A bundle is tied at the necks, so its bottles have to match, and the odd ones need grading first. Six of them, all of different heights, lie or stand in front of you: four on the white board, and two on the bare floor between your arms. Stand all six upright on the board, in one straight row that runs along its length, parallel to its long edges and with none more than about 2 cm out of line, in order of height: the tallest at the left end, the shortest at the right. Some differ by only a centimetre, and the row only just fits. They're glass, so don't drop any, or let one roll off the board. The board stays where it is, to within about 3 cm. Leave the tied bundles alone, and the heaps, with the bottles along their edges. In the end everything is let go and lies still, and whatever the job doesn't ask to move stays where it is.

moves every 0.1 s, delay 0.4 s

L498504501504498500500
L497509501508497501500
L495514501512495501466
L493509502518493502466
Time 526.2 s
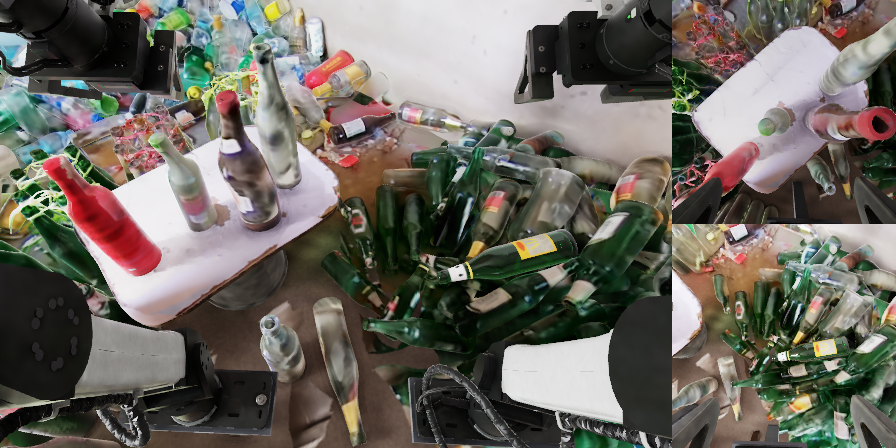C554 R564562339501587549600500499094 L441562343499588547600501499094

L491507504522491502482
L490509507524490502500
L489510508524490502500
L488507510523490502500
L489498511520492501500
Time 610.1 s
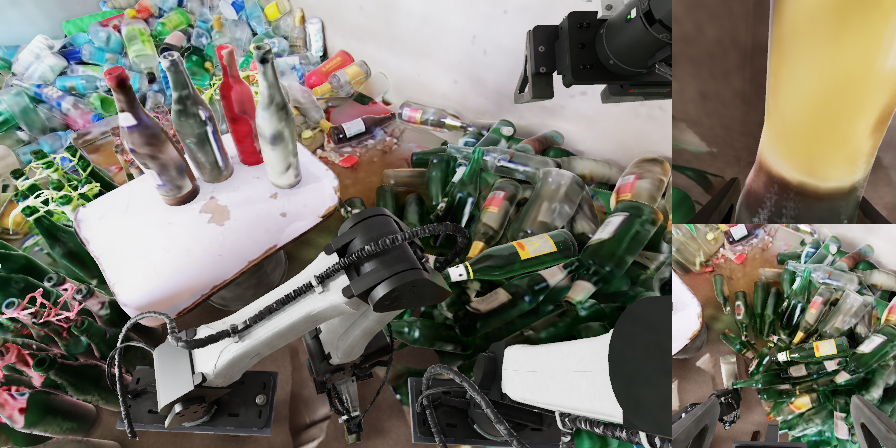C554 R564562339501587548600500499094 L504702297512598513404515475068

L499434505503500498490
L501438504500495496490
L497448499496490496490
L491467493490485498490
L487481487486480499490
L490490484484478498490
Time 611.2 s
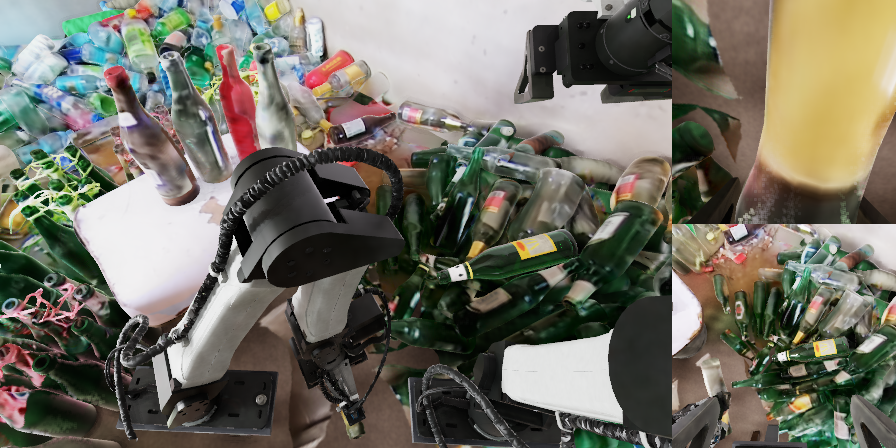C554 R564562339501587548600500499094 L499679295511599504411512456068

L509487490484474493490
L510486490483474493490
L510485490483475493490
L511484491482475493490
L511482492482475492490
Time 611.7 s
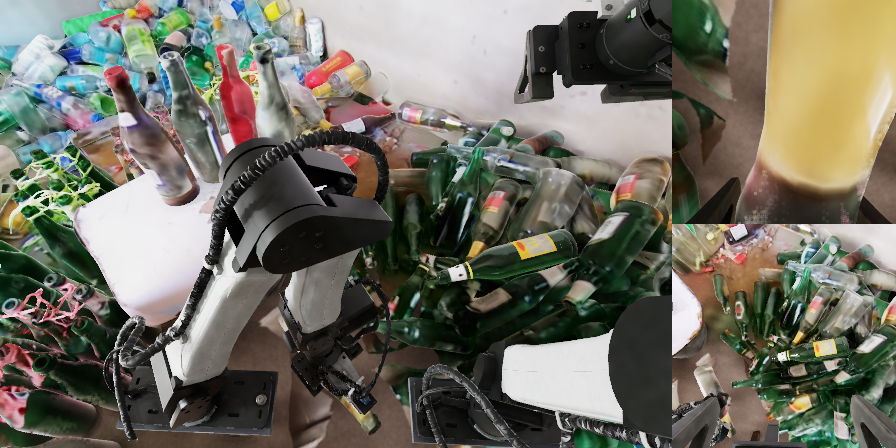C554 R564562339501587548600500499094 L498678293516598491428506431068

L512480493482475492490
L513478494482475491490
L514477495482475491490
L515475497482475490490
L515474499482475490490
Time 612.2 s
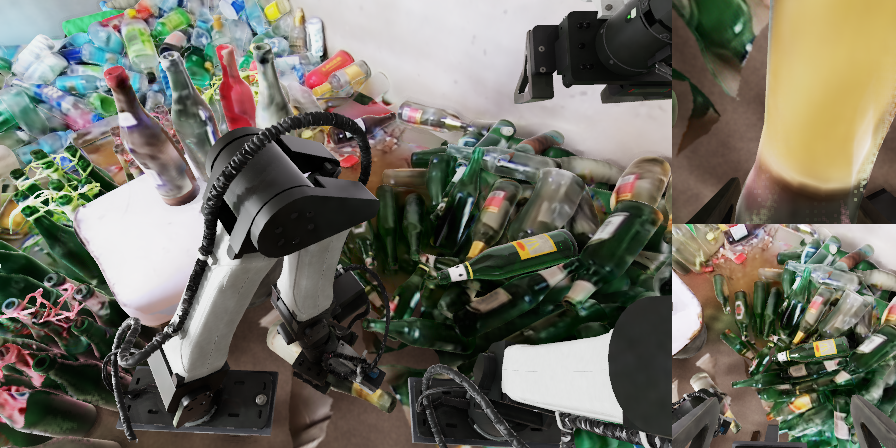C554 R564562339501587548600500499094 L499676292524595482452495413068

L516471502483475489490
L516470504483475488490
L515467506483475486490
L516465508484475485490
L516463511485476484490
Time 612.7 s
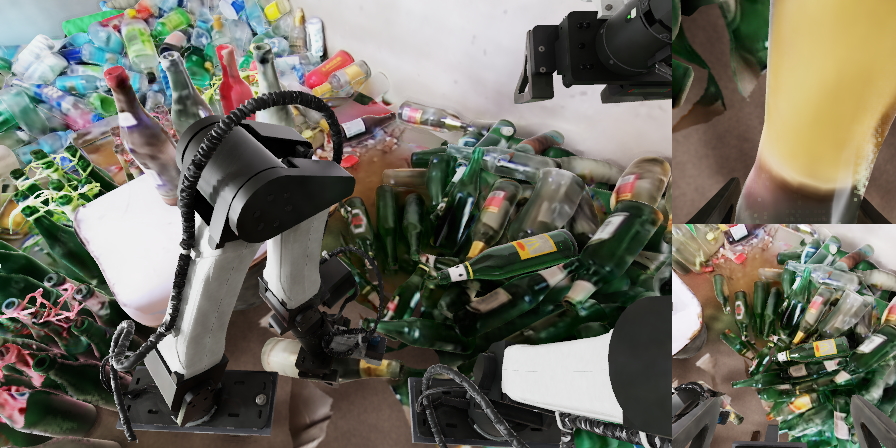C554 R564562339501587548600500499094 L501672294536590477480483403068

L517460514486477482490
L516458518487477481490
L514456519487477480490
L513454521488478479490
L511452522489479478490
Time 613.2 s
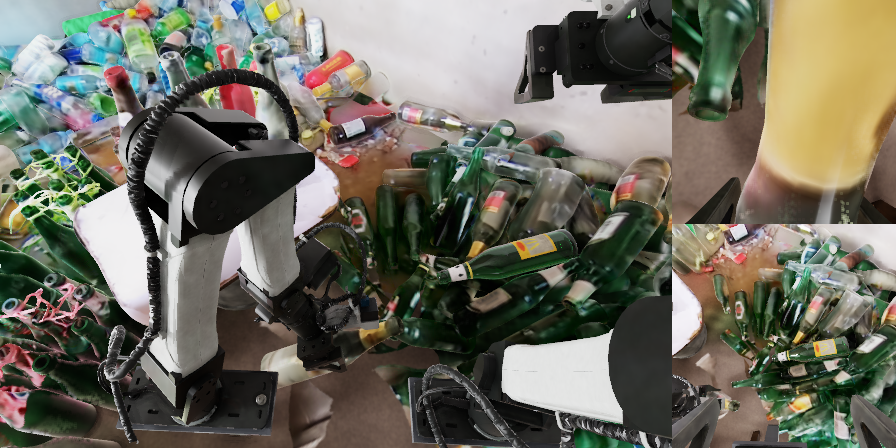C554 R564562339501587548600500499094 L502665299551584480509472405068

L509449523490480476490
L507447525492480475490
L505444527494481474490
L503440529496482473490
L500435533499483472490
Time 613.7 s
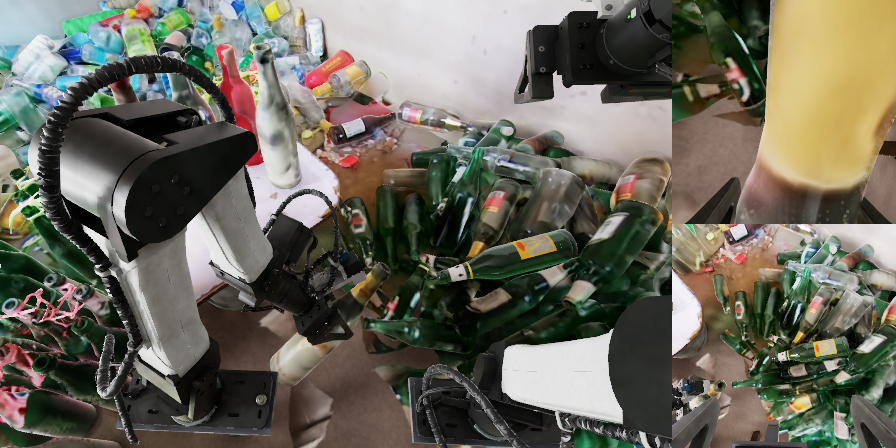C554 R564562339501587548600500499094 L502656309565575491532462413068

L498431535501485471490
L493427534503486471490
L490423534505488470490
L486418534508489471490
L483415533511491472490
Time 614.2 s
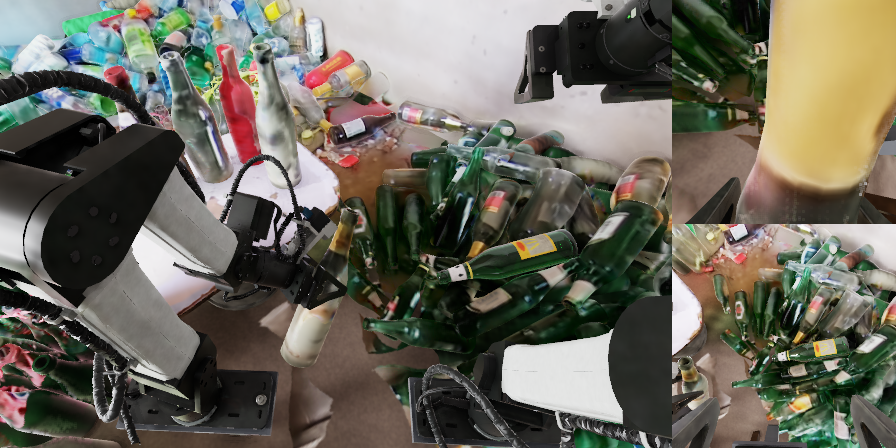C554 R564562339501587548600500499094 L497641323578560514551450430068

L492429523512497478490
L488425523516498480490
L481419524519497482490
L485426520519499485490
L478421520522498488490
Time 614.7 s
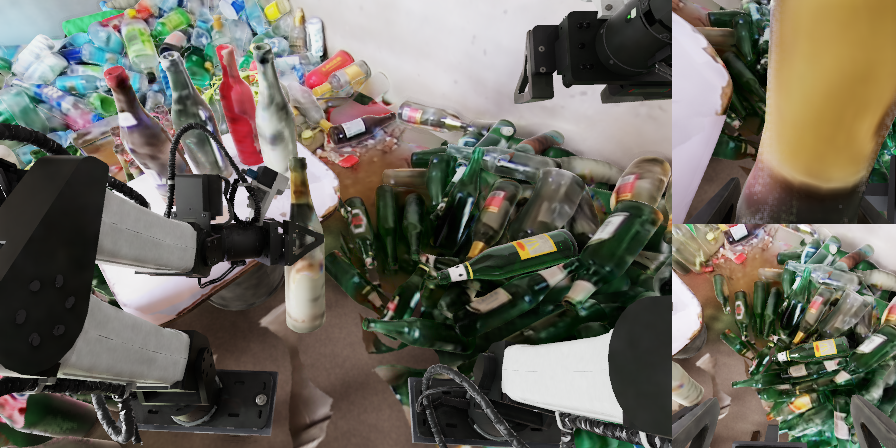C554 R564562339501587548600500499094 L487625335582542538557437447068

L473420516523497489490
L479431510521499491490
L478435508521498494490
L479439505521499497490
L474438504522497499490
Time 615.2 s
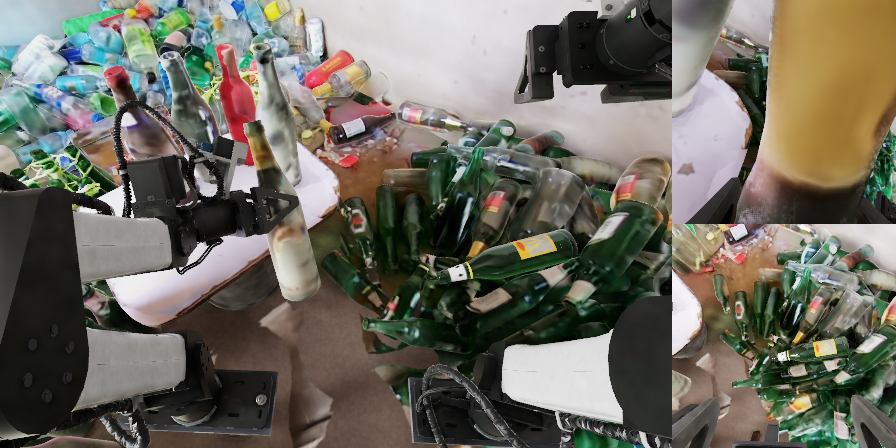C554 R564562339501587548600500499094 L477611343579529553557433452068

L467438505524493503490
L467439504524493505490
L473444502523495506490
L472446501523494509490
L470447500523492512490
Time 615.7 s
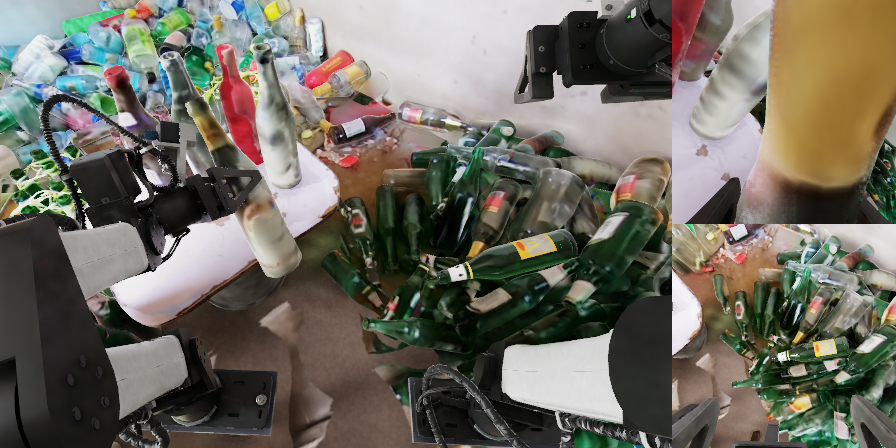C554 R564562339501587548600500499094 L465603346571522567561433458068

L477449499522495512490
L474450499522493515490
L470451500522491518490
L476453500521493518490
L473451500522492522490
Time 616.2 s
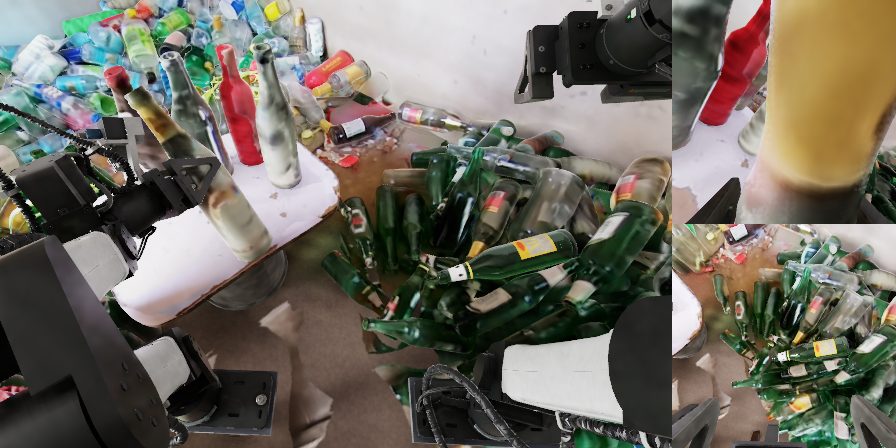C554 R564562339501587548600500499094 L449597347555517582570437466068

L470450500522490525490
L461450499522486528490
L457449499521484531490
L457450499519483533490
L456451499518483534490
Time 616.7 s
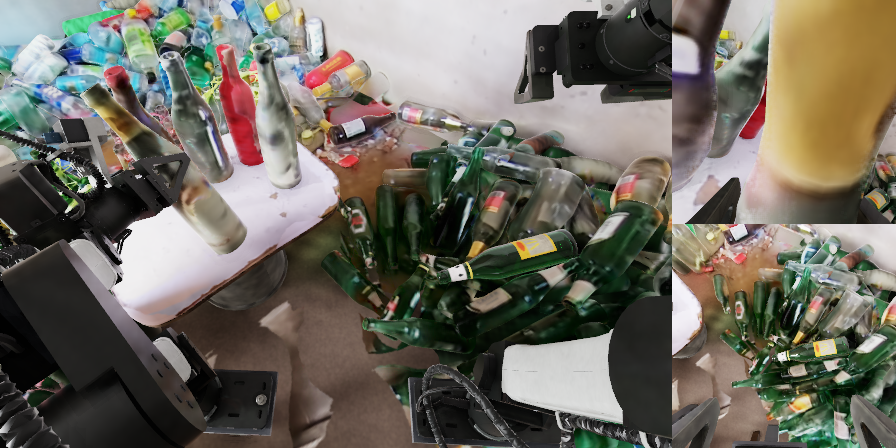C554 R564562339501587548600500499094 L437594346539515591579444475068

L455453499515483535490
L457455499514484534490
L466456501512488531490
L470459502511490528490
L474459503510492527490
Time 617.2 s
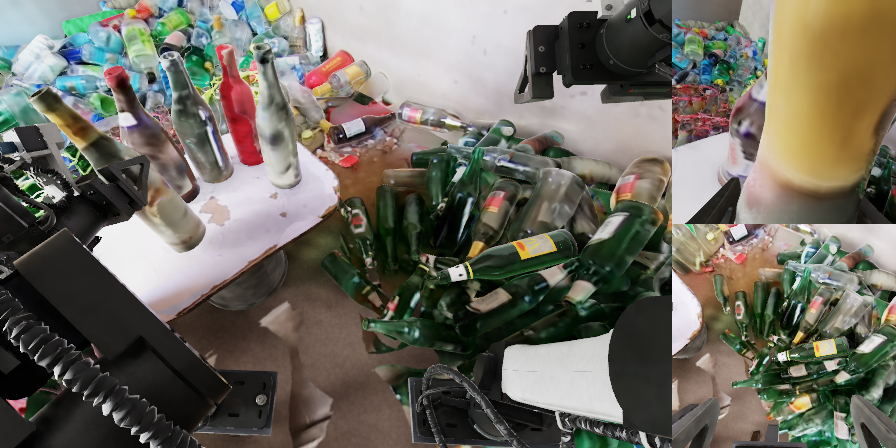C554 R564562339501587548600500499094 L421593344514516598592460494068

L475459503510493526490
L478456503511495525490
L481455504511496524490
L483453504512497524490
L483453504511497524490
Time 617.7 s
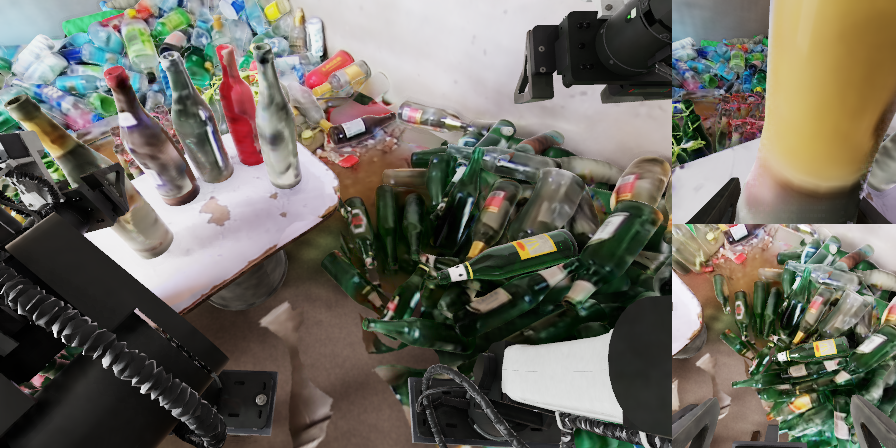C554 R564562339501587548600500499094 L410596342496520598596474510068

L482455504511497523490
L481456504510496523490
L481458504510496523490
L483458504510496522490
L484457503510497521490
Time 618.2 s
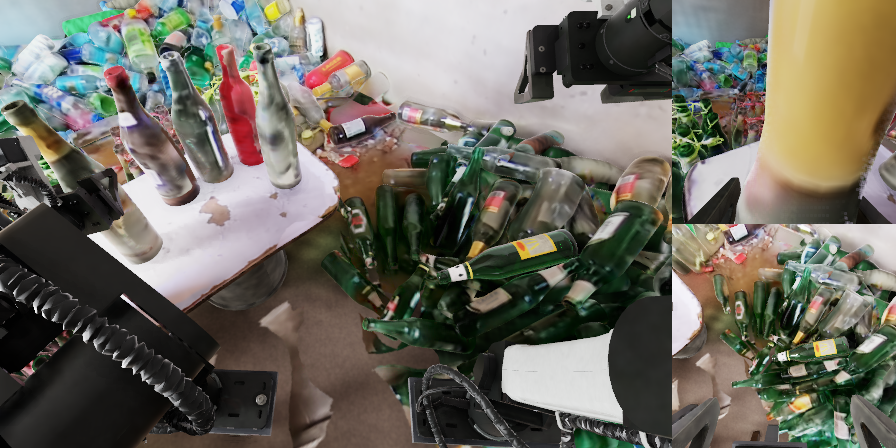C554 R564562339501587548600500499094 L407598342490522597597479515068

L485457503510497521490
L486457503510497520490
L487457504510498519490
L488457504510498519490
L489458504510499518490
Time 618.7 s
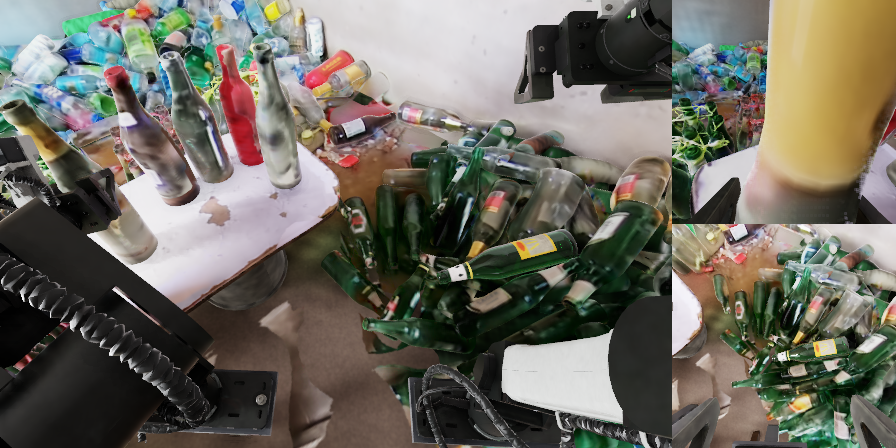C554 R564562339501587548600500499094 L405598342488522597597481516068

L494461504510501516490
L498467504509502513490
L501475502507502510490
L502481502506502508490
L503485501504502506490
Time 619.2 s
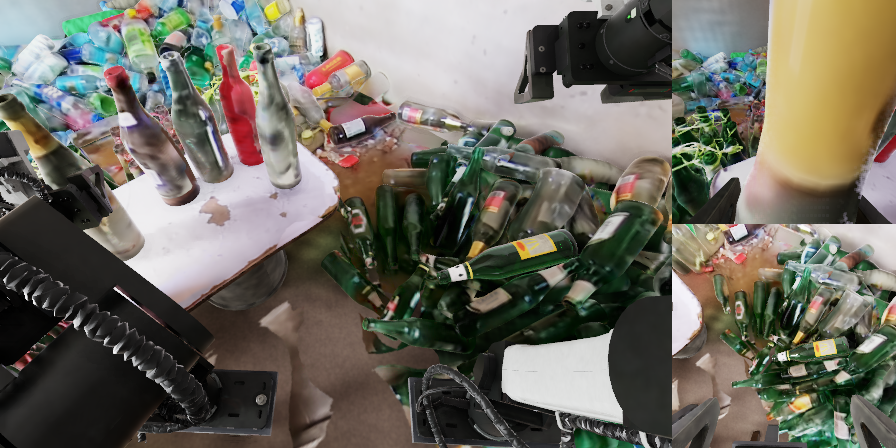C554 R564562339501587548600500499094 L402594342483520597597488520068

L503490501503502504490
L504495501
L503499501
L502501501
L501502500
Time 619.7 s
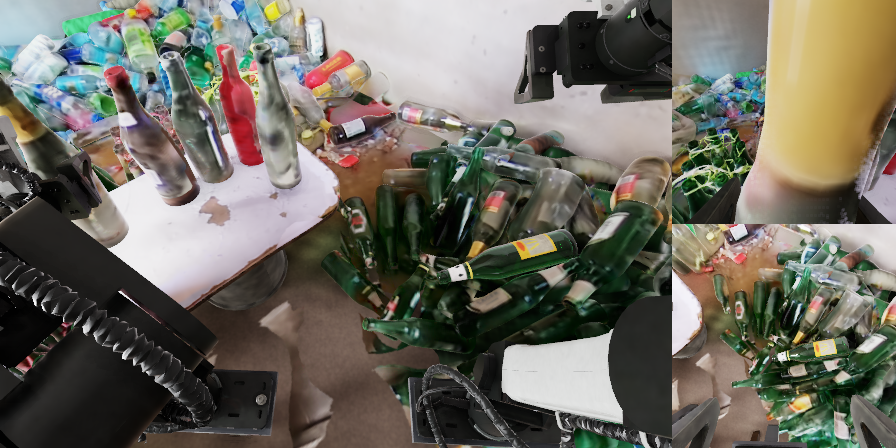C554 R564562339501587548600500499094 L401588342481512597598496519068

L501502500
L500502500
L500502500
L500502500
hold
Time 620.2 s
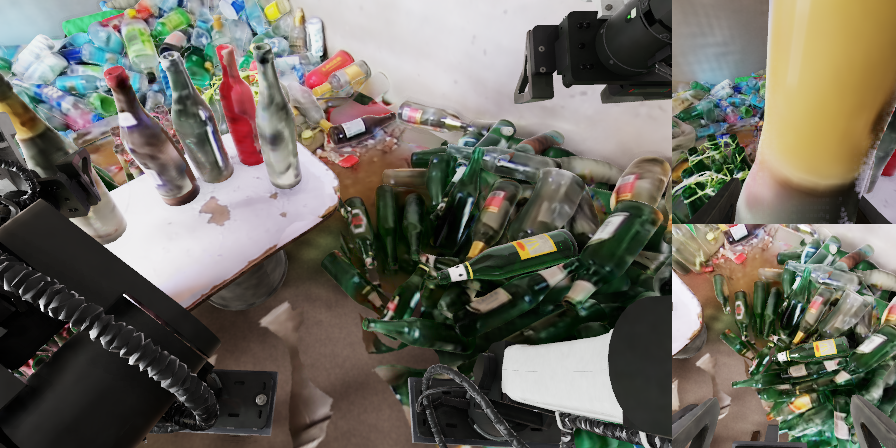C554 R564562339501587548600500499094 L401587343482510598598498518068

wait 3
L491502503499500498490
L483503506499500496490
L474507510499500494490
L469513510499499493490
L478511506499499494490
L483511505500500495490
L486510505501500496490
L485514505501500496490
L488514503501500496490
L492512501
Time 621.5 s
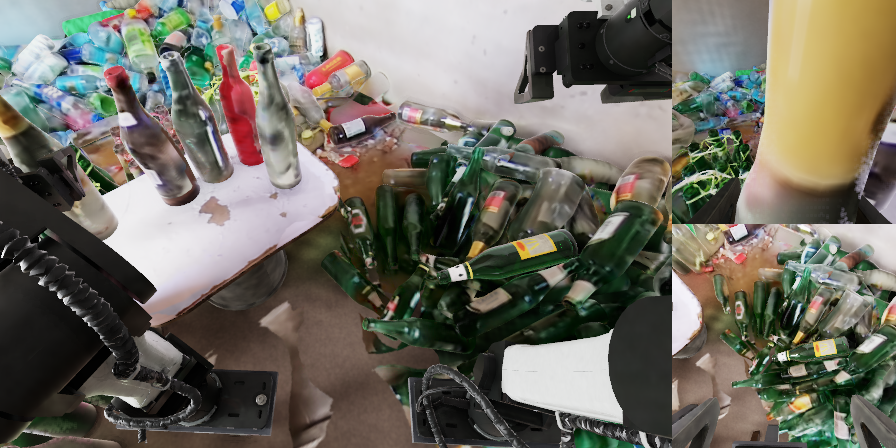C554 R564562339501587548600500499094 L393589346483513598598493518068

L494509501
L494510501
L495510500
L496511500
L497512500
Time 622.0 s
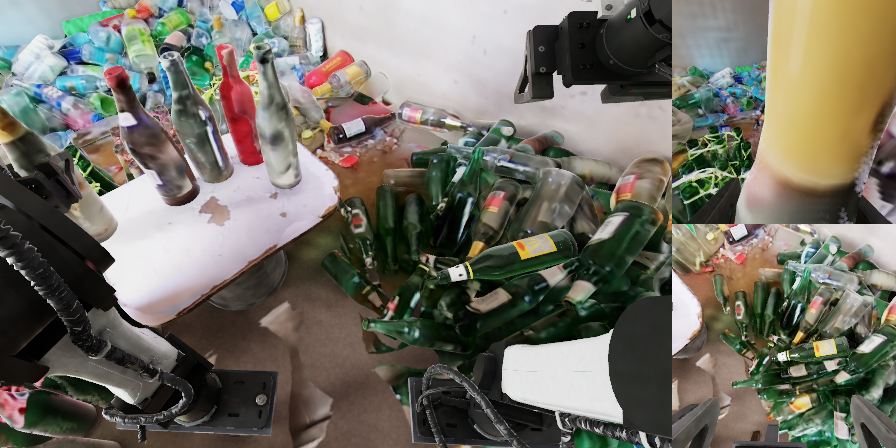C554 R564562339501587548600500499094 L389593347483514598598490518068

L498514500
L498515499
L499513498499500497490
L500512498499500497490
L501511498499500497490
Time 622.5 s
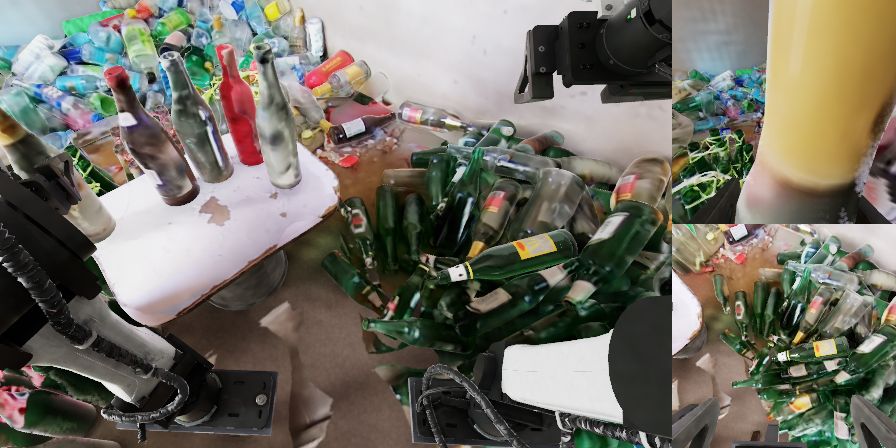C554 R564562339501587548600500499094 L388594348483512598598492518068

L500511498499500496490
L500511498499500496490
L501511498499500496490
L501509498499500497490
L502506498
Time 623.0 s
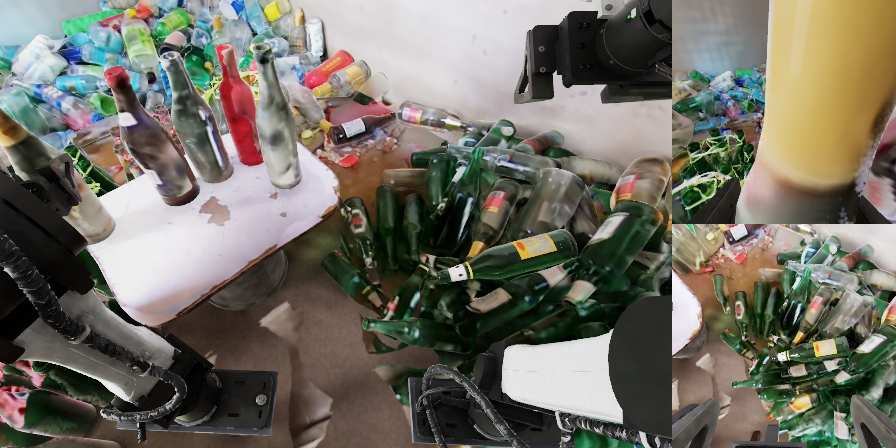C554 R564562339501587548600500499094 L388595348483512598598492518068

L503505498
L503505498
L503505499
L502503500
hold
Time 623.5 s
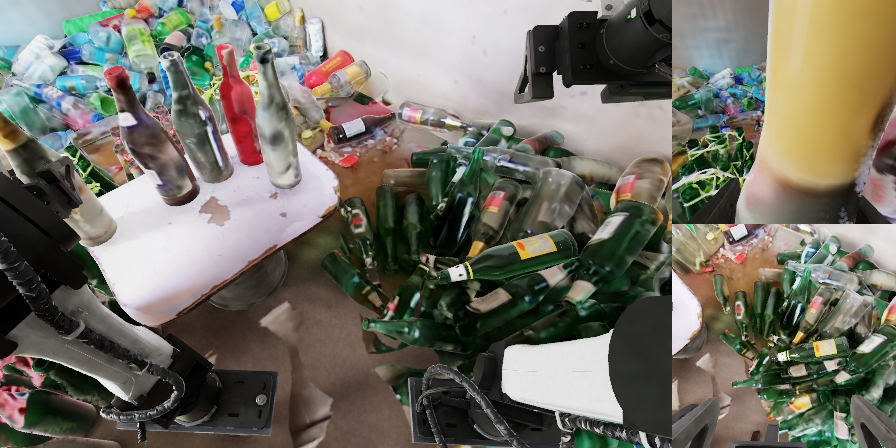C554 R564562339501587548600500499094 L387597348484512598598490518068

hold
hold
L500501500500500500527
L500501500500500500527
L500501500500500500524
L500508499498499496500
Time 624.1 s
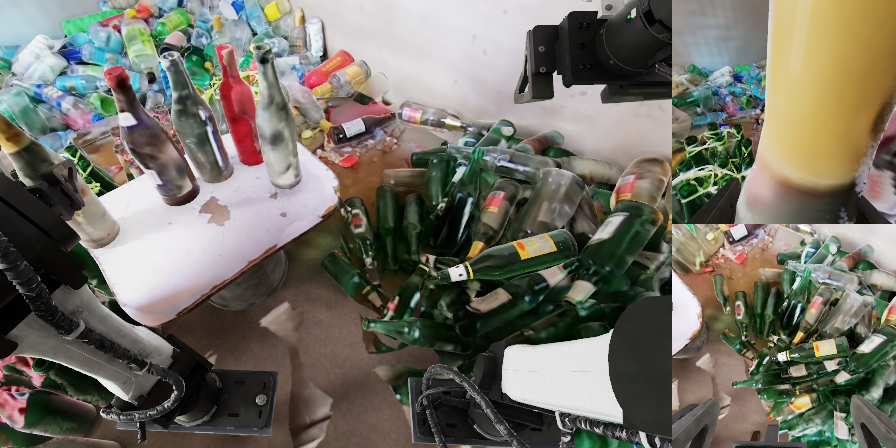C554 R564562339501587548600500499094 L388598348484513598598489518068

L500511499497499494500
L500511499497499494500
L501510490496499495500
L503509481497499495500
L505505471497499496500
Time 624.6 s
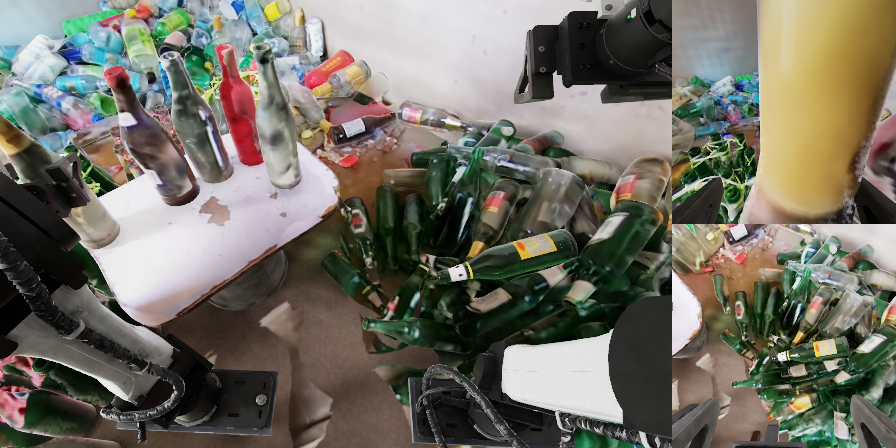C554 R564562339501587548600500499094 L388595348484509598598494517093

L509501467
L512498465
L514500464498503500500
L513492469498503503500
L512483476499502507500
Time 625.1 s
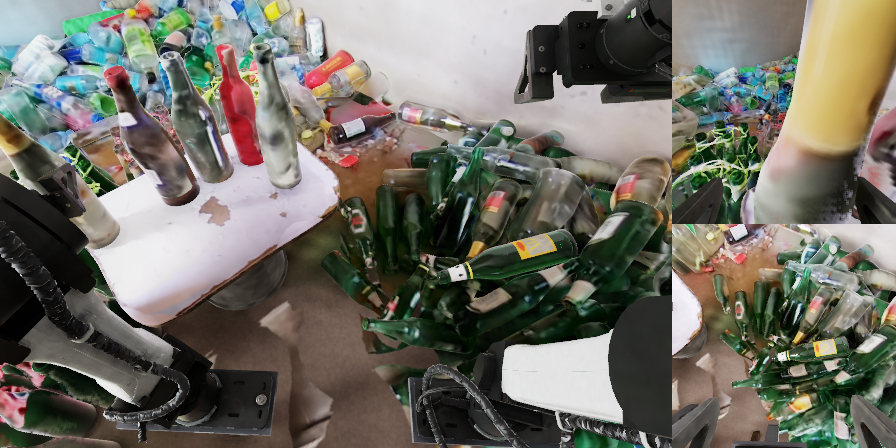C554 R564562339501587548600500499094 L387596342481512598597489520093

L510469491500500512472
L505460502500498516472
L503448511502496518484
L500438516504493520500
L504434518506491519500
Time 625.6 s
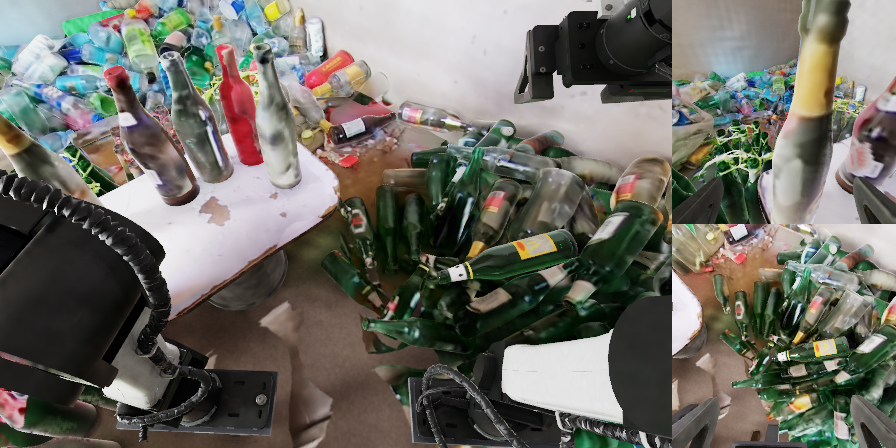C554 R564562339501587548600500499094 L388590329478510597597495522087

L508434517508489517500
L517443522508491510500
L524451526508494504500
L526469526505497497500
L524484523502498492500
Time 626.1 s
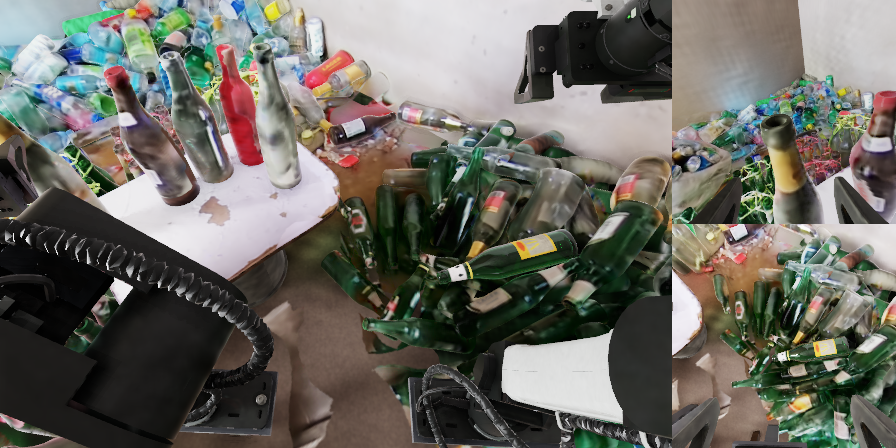C554 R564562339501587548600500499094 L393569334477499597596517523066

L521493521500498490500
L523497520499499490500
L526497518498500491500
L527497517498500491500
L528498514497501492500
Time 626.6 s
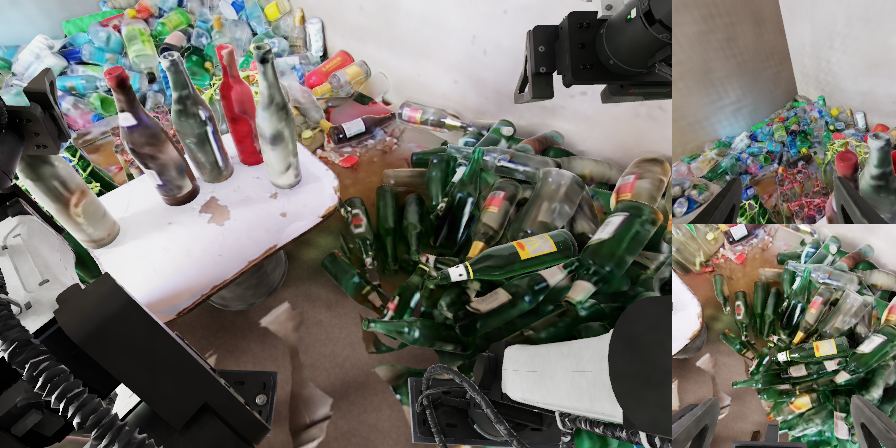C554 R564562339501587548600500499094 L408556346483491598596521518066

L529499513497501493500
L530500511496501493500
L531500509496501494500
L532501507495501495500
L531501505495501496500
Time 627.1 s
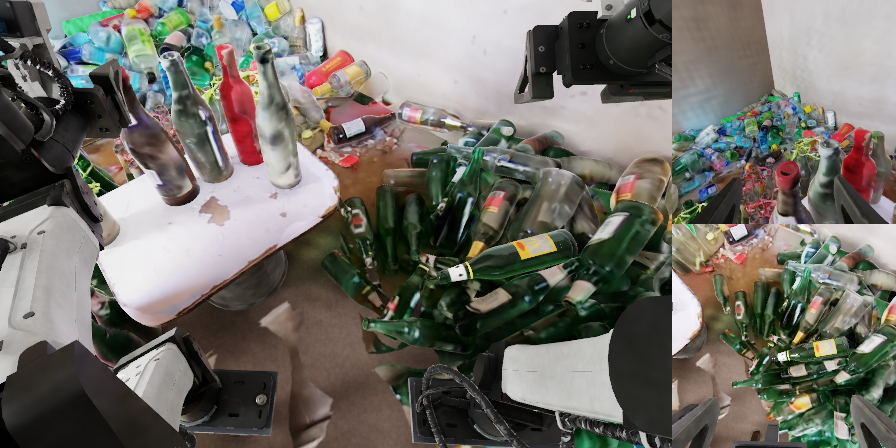C554 R564562339501587548600500499094 L423560356493497600599510507065

L531502503495501497500
L531502501495501498500
L531502500495501498500
L532503497494501499500
L532503495494501499500
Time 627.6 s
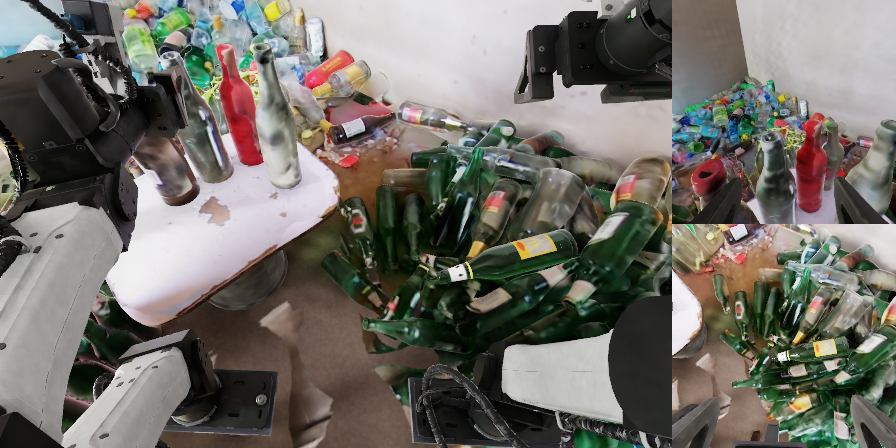C554 R564562339501587548600500499094 L441565360505507600600502495065

L529502494494500500500
L523500495495499501500
L517498497497498501500
L513496498498497501500
L508495500499497501500
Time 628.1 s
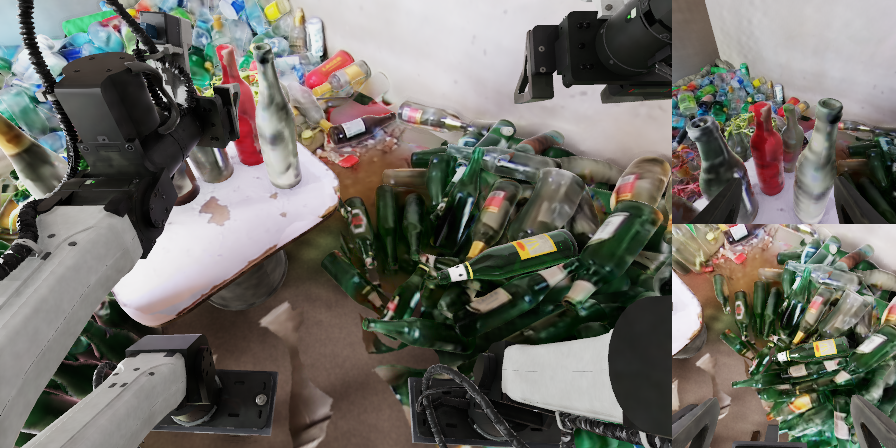C554 R564562339501587548600500499094 L459572360517517597599499483065

L503494505500496501500
L498493510501495501500
L497492513501496500500
L498489513503496500500
L498484513505497500500
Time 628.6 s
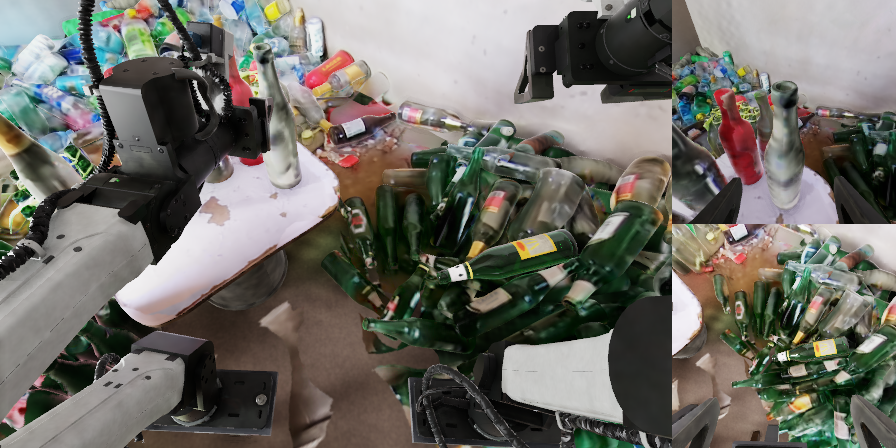C554 R564562339501587548600500499094 L468575358521524595598499478065

L498481513506497500500
L499479513507497500500
L498477511508497499500
L498477509508497499500
L497477507507497499500
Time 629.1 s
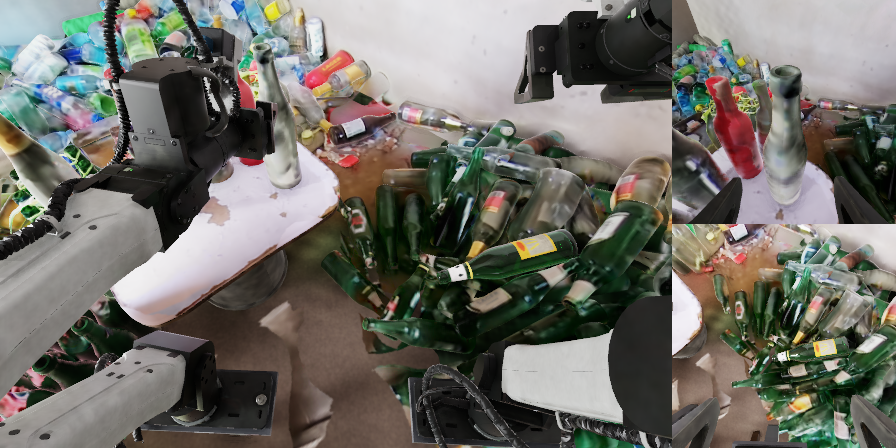C554 R564562339501587548600500499094 L469580361520529593598499480065

L497478506507497500500
L497479506507497500500
L497480506506497500500
L498482505506497500500
L498488503504498500500
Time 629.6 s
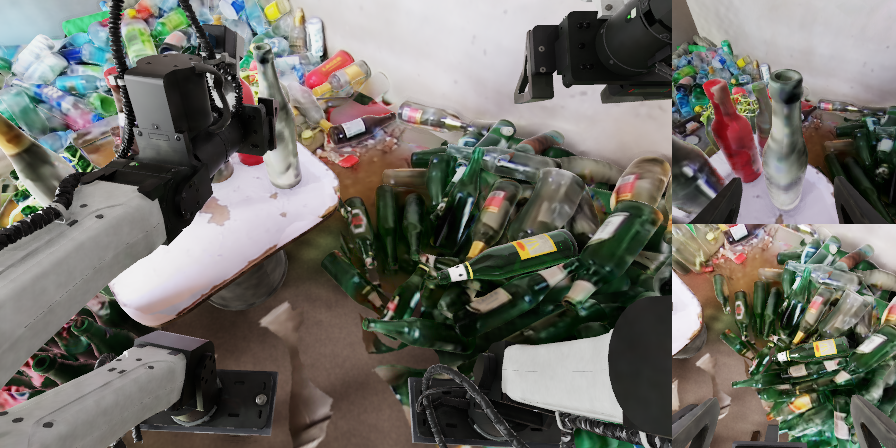C554 R564562339501587548600500499094 L469579363520529594598498480065

L499496501
hold
hold
hold
hold
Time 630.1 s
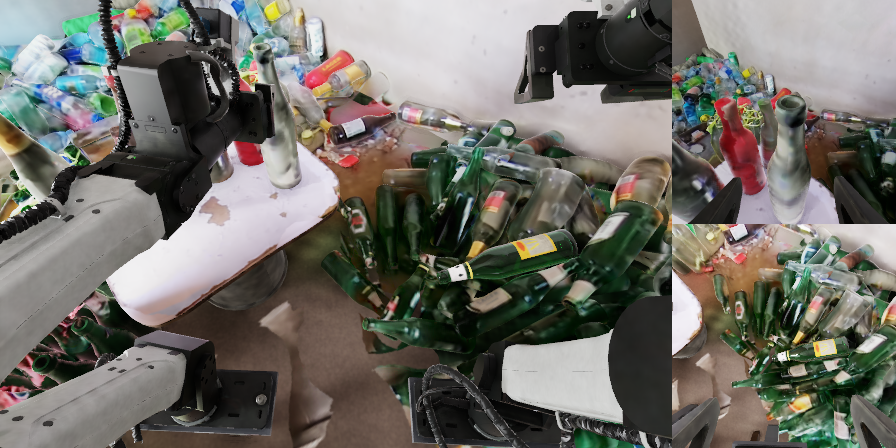C554 R564562339501587548600500499094 L468574364518523596598499482065

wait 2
L504503511
L508505522
L509506531
L507502530
L505496526503500499500
L503492519504500499500
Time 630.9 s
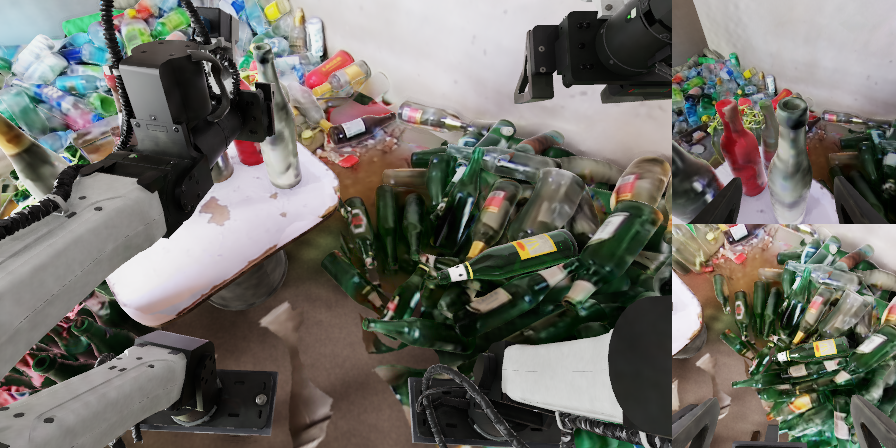C554 R564562339501587548600500499094 L469575366517524596598499482065

L502493516504500499500
L502495514503500499500
L502498513
L501498512
L501498510
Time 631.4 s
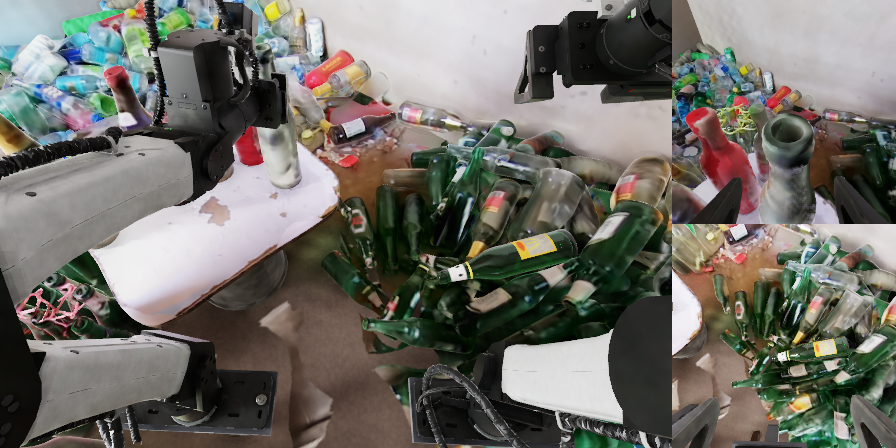C554 R564562339501587548600500499094 L472579376518526595598500482065

L501498510
L501499510
L500499508
L500499505
L499498503
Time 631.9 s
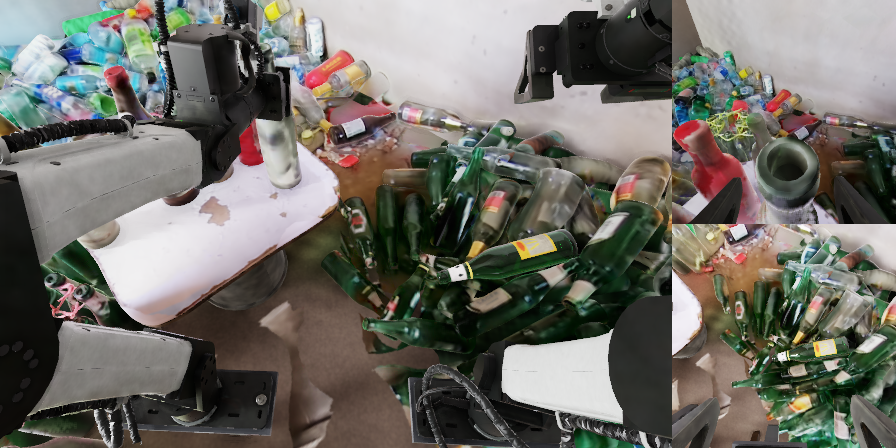C554 R564562339501587548600500499094 L473579381518524595598499482065

L499498502
L499499502
L499499502
hold
hold
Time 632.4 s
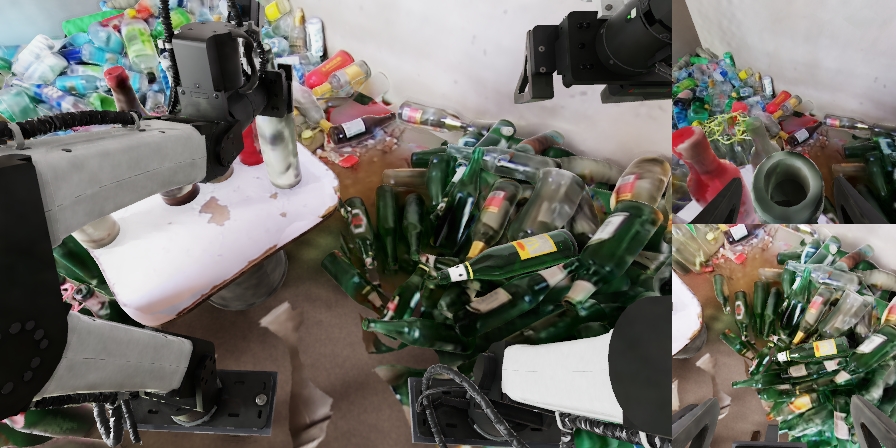C554 R564562339501587548600500499094 L473579382518524595598499482065

hold
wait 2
L501501500500500500460
L500500500500500500460
L500500500500500500460
L500500500500500500467
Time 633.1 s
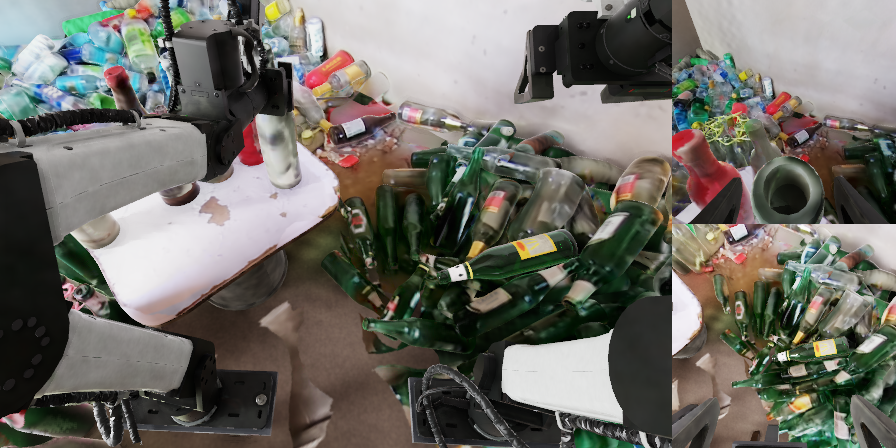C554 R564562339501587548600500499094 L473578383518523596598499482065

L500500500500500500467
L500500500500500500467
L500484501504500499490
L501467502508500498490
L501447500510500497490
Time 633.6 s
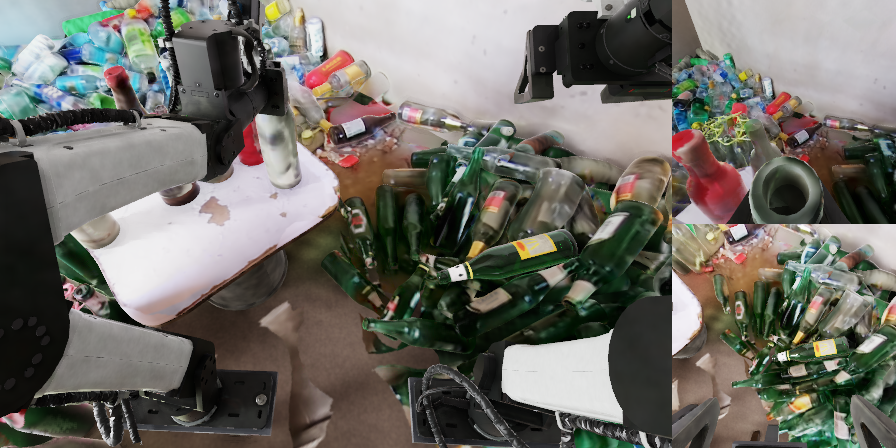C554 R564562339501587548600500499094 L473578383518523596598500482033

L501427497511500496490
L500429497512500496490
L498435480510501490490
L496447463505502485490
L497456462503502485490
L485459467505498489490
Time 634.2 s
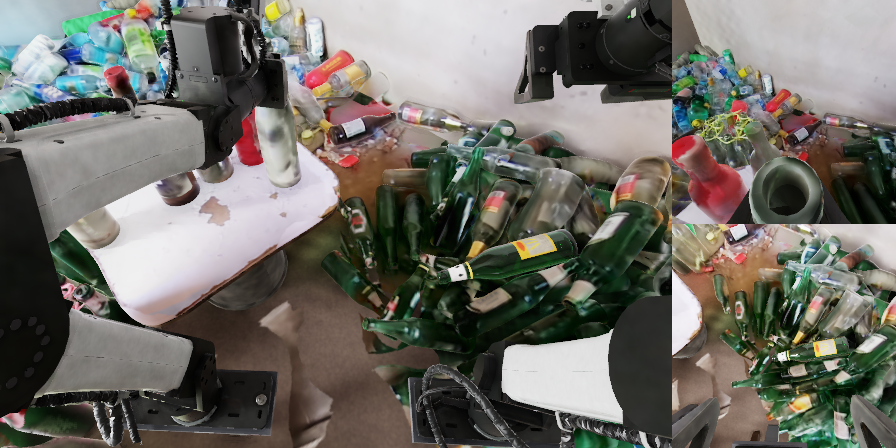C554 R564562339501587548600500499094 L473576384518526595598499482033

L472465473505494494490
L461468474505490497490
L470469479507492498490
L471468479508491500490
L467469479509489502490
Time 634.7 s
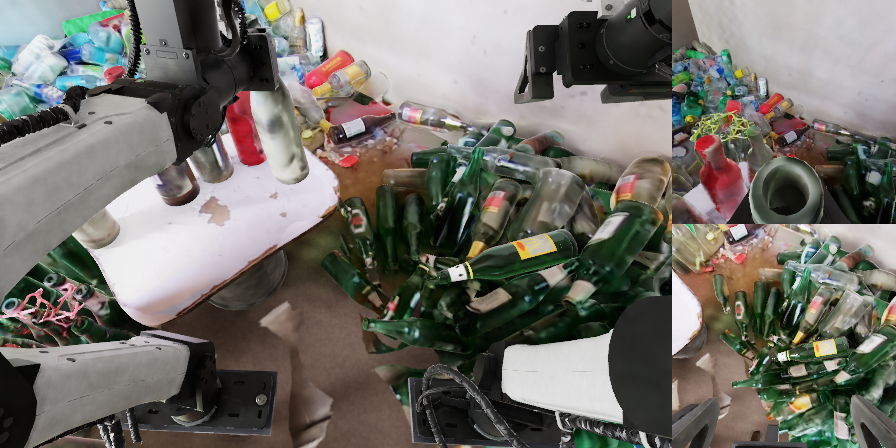C554 R564562339501587548600500499094 L471565375519526595598488483033

L457469477508486504490
L452472473508483505490
L454477470506482505490
L457483468505483505490
L457488467504482506490
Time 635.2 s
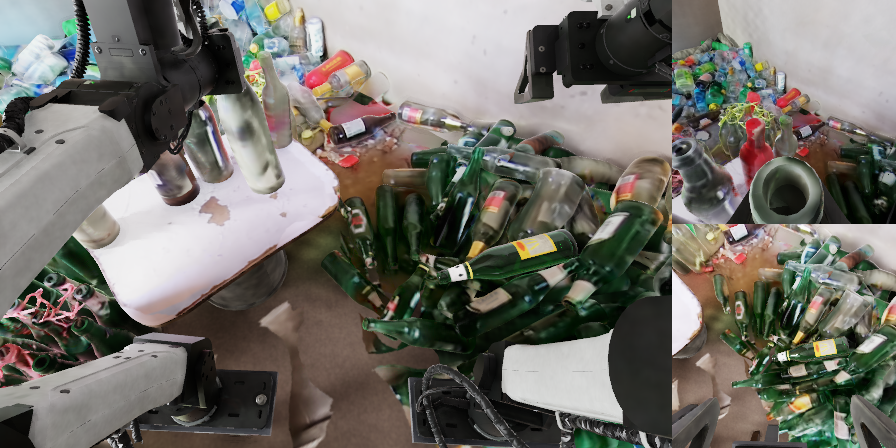C554 R564562339501587548600500499094 L459563370508529595599488495033

L456492466503481507490
L460492468502482508490
L459490468503481509490
L458487468504480510490
L462487472505482509490
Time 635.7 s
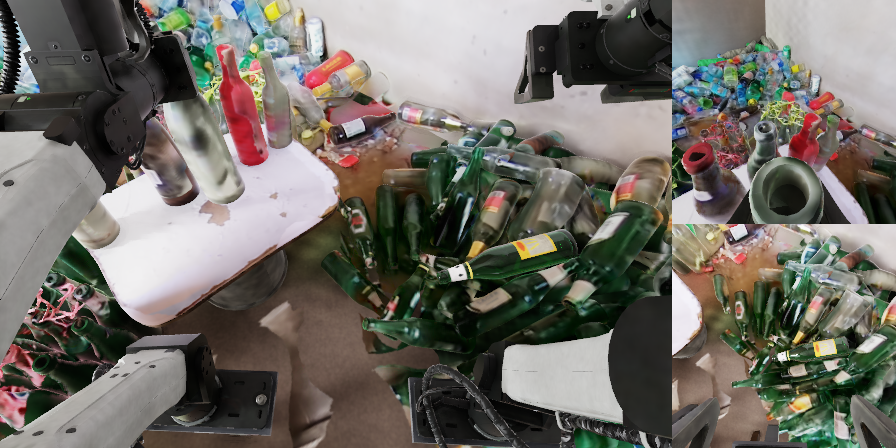C554 R564562339501587548600500499094 L443561360487530594598492516033

L460487475506480509490
L459487478507480509490
L465486482507483509490
L467484486509484508490
L471480490511486507490
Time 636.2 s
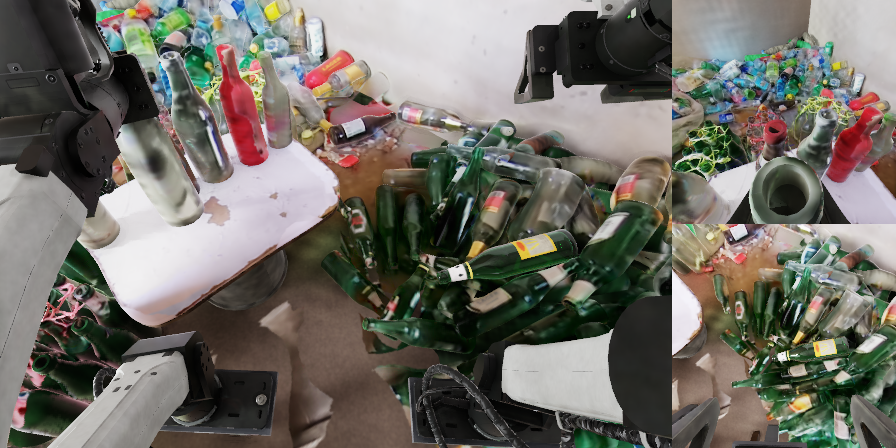C554 R564562339501587548600500499094 L429562351465532588593499537033

L472480493512487507490
L478480495511489506490
L481482498511491505490
L484483499510492505490
L483484498511492504490
